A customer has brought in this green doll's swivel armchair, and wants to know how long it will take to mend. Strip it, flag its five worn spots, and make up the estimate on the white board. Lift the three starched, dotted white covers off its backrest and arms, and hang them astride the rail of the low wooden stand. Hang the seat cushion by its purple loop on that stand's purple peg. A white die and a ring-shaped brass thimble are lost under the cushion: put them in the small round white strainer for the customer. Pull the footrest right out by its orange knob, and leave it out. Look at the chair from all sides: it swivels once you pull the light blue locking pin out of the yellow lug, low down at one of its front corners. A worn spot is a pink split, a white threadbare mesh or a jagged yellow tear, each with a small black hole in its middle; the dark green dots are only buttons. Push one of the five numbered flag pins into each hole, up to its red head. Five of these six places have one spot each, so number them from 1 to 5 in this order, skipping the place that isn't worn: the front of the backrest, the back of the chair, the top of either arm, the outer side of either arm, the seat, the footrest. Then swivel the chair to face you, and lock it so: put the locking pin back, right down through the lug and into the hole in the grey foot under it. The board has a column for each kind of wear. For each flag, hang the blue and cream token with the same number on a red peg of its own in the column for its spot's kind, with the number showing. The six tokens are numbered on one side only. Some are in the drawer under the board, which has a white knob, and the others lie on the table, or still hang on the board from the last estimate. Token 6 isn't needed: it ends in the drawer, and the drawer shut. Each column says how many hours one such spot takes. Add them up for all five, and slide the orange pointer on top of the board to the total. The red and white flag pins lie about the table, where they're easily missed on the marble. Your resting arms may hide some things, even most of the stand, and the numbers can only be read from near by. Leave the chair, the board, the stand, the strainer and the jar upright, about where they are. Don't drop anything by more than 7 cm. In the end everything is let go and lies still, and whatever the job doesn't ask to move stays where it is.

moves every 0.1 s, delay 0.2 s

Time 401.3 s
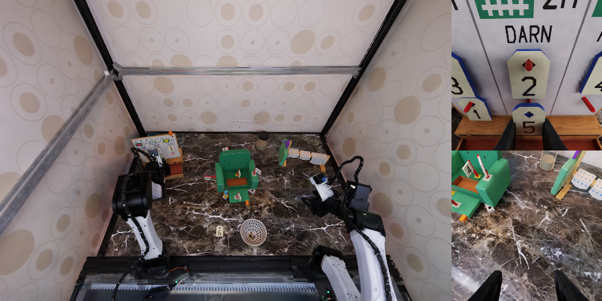C551 R585682336465567566588499547055 L415705399481530593598500520029

L499512505
L499512505
L499513504497500499490
L499513503497500499490
L499514503497500499490
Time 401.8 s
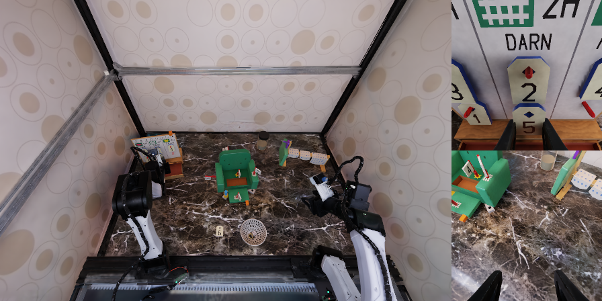C551 R585682336465567566588499547055 L415704400480529594598500520029

L499513503497500499490
L500511502
L500510501
L500509500
L500507500
L500507500
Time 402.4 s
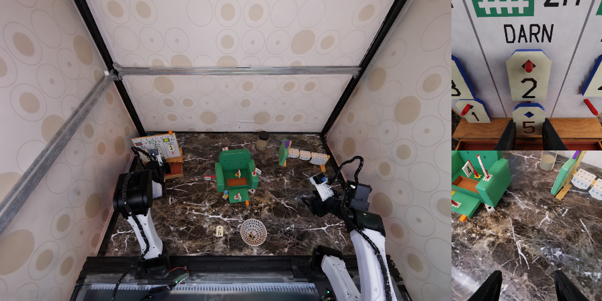C551 R585682336465567566588499547055 L414705400481529594598500520029

L500507500
L500506499
L500506499
L500505499
L500505499
L500504499
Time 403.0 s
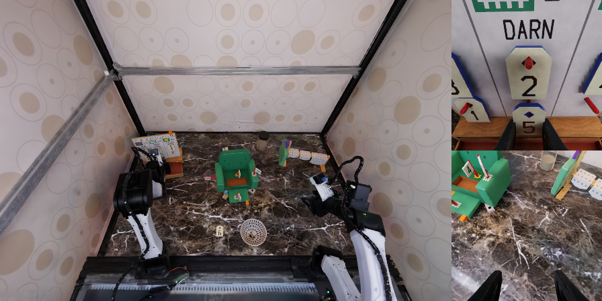C551 R585682336465567566588499547055 L414706401481530593598500520029

hold
L500498499
L500498499
L501497496
L501496494500500499490
L502496492
L502496492
L502496492
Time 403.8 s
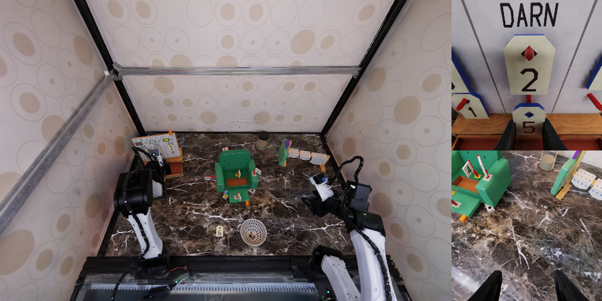C551 R585682336465567566588499547055 L414708400481532593598500520029

L501493494
L500488497
L500485498503500501490
L500485498504500501490
L500485499504500501490
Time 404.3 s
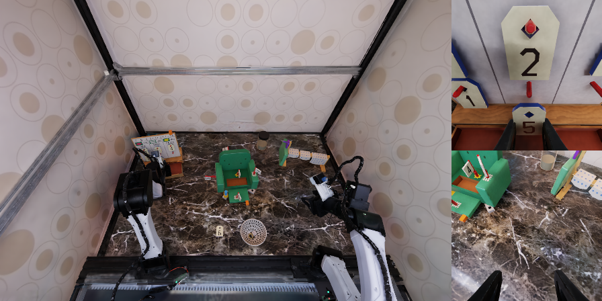C551 R585682336465567566588499547055 L415710398481536591598499521029

L500489500503500501490
L500494501
L500496501
L500497501
L500497501
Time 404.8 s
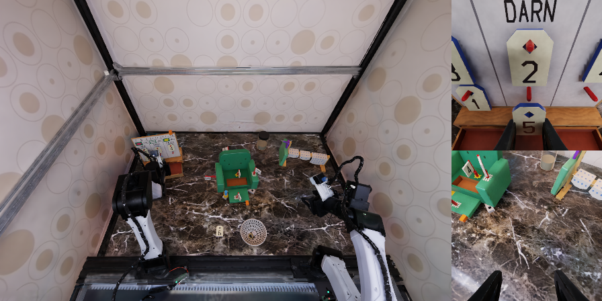C551 R585682336465567566588499547055 L415708398481534592598499521029

L500498501
hold
hold
hold
hold
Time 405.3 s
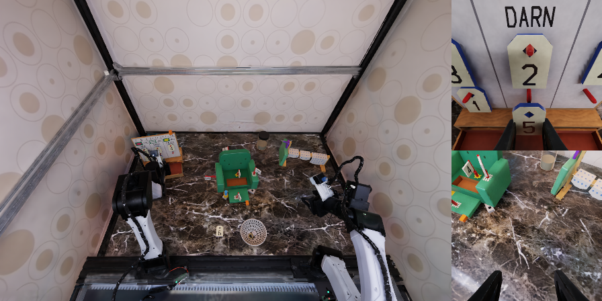C551 R585682336465567566588499547055 L415707398481533592598499521029

hold
L500500501
hold
L500501502
L500501503
L500501503
L500501504
L499501504
L499501505
L499501506
L499501506
L499503506
L499504505
L499505505
L499506505
L499507506
